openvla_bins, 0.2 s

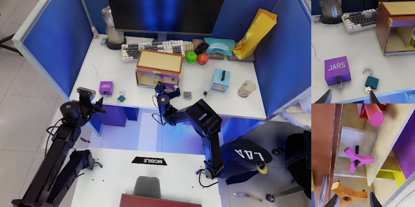R 28 -107 973, -9 -80 60, 22 57 79, 29. L -283 -30 821, 26 -62 74, 96 24 -13, 41. Camera 908, 2 -48 -88

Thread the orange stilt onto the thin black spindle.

129 122 132 129 129 128 55 128 128 128 127 128 128 121
